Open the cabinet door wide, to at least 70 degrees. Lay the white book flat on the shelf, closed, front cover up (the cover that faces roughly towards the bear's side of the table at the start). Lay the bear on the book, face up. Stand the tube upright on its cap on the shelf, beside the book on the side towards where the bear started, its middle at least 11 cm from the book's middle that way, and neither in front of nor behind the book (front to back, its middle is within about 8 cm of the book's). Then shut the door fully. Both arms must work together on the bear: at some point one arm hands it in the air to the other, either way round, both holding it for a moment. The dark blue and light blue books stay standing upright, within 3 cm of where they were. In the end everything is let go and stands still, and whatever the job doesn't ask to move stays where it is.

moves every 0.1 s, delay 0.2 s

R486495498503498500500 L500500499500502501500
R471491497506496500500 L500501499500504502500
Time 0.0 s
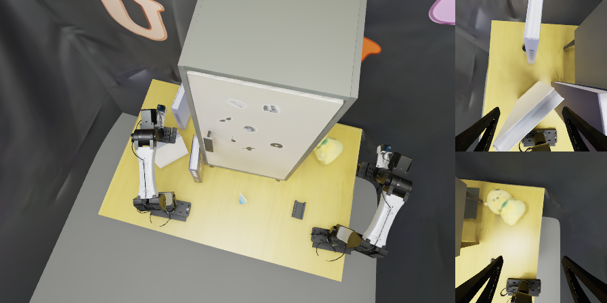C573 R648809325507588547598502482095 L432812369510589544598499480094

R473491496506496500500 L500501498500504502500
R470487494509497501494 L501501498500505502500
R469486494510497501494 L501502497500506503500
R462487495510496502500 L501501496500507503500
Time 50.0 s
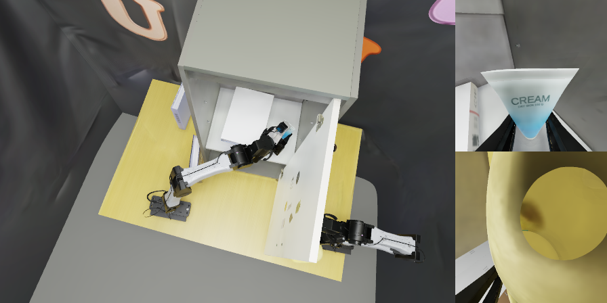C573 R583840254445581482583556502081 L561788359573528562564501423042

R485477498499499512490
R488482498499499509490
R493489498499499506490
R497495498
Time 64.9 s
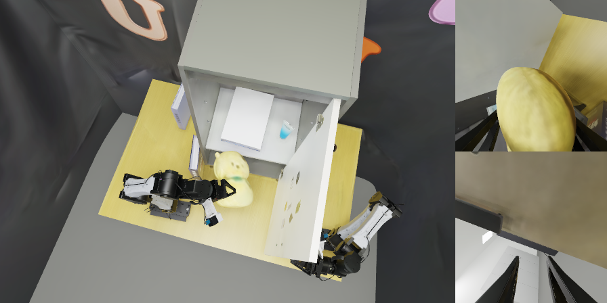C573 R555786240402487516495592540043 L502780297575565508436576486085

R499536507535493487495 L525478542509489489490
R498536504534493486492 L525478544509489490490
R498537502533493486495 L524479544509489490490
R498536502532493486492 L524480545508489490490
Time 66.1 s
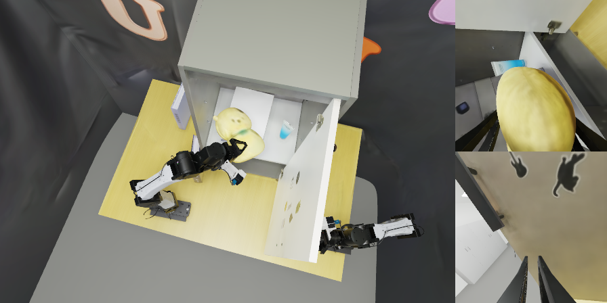C573 R562787257401485504497544590016 L514776337571554545451584478085

R493525503524493488500 L528490548507486489490
R490522504522493489500 L530489547506485488490
R487522502520492489500 L529487543506485486490
R486523499515492489500 L524485534505487486490
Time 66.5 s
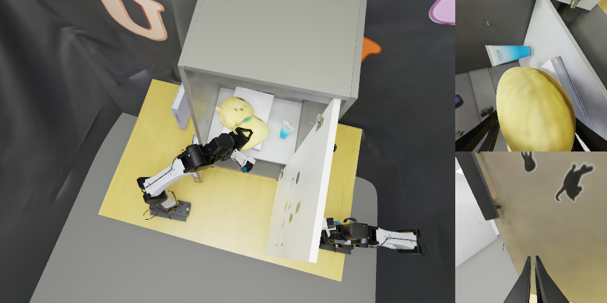C573 R562788261401489501499522598009 L520777350567550555456586476084

R486523499512493490491 L520484528505488486490
R489519501509494491491 L517486524505489486490
R490517502507496492500 L515488521504490487490
R492515502504497493500 L513495517504493490490
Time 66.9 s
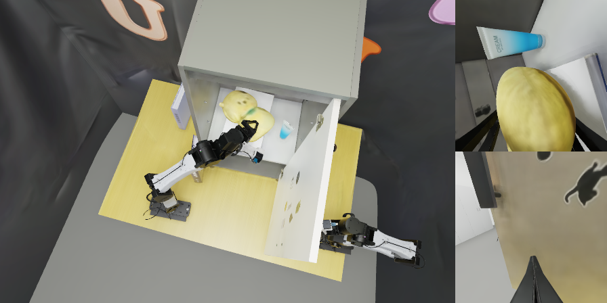C573 R559791263400494495494503600000 L526778359563544564465590473084

R493516500501498494500 L511499513503495492490
R494515500499499494500 L510501510503496493490
R494515502498500494500 L507497508503497492490
R494516502498501493500 L505498506503497494490
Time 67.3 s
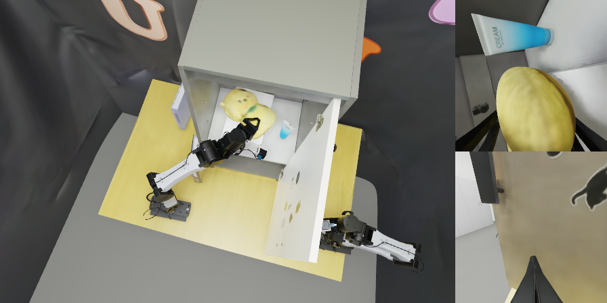C573 R559790262400495492492498600000 L528780362561541568469591472084

R494516503498501493500 L502500504502498495490
R494516503498501494500 L502501503502498496490
R496513502498501495500 L501500503501498496490
R498510501498501496500 L501499503501498497490
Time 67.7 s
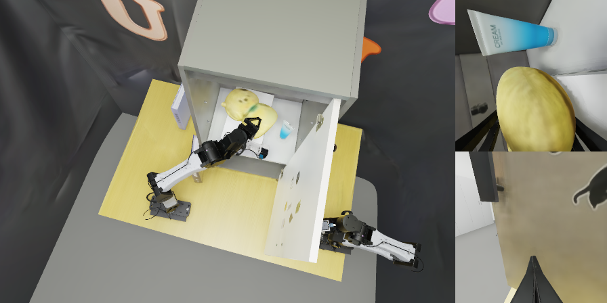C573 R558791263400496492492498600000 L529781363562539569472592473084

R499507501499501497500 L502499503501499497490
R499505501 L501499503
R499503501 L501499502
L501499502
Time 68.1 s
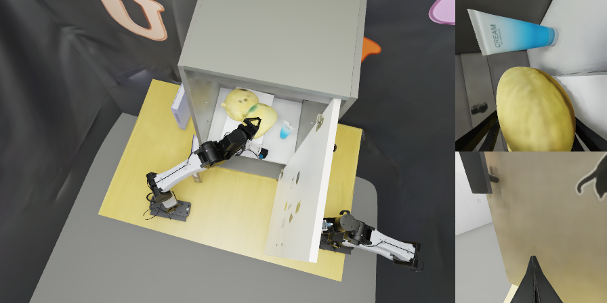C573 R557794263400500492492500600000 L529782363562538569473593473084

L501498502
L501498502
L500498501
hold
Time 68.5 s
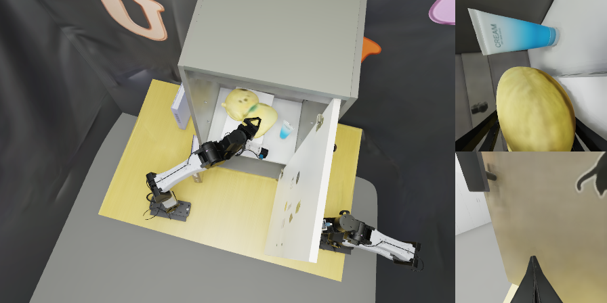C573 R557794263400500493493500600000 L530782363562537569474593474084

hold
hold
hold
hold
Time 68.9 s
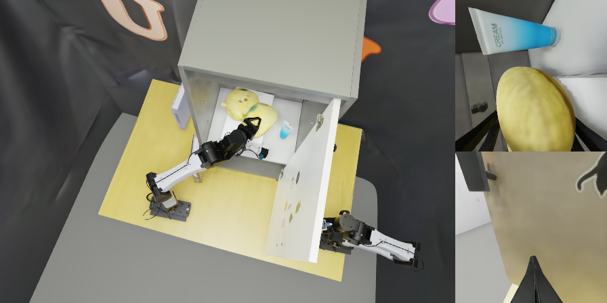C573 R557794263400501493493500600000 L530782363562536569475593474084

L500499500500499500514
L499499500500499500511
L499498499500499500510
L498500497
L495499493
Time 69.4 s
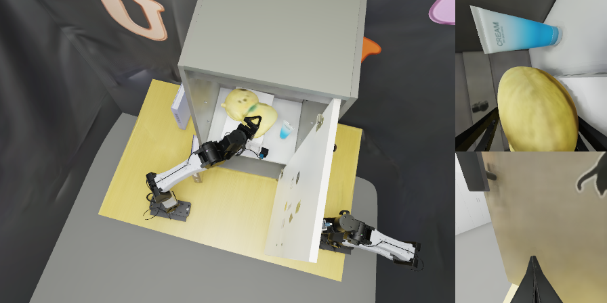C573 R557794263400501493493500600000 L529781363562536570476593474094

L492498489
L486496482
L481495477
L476492469
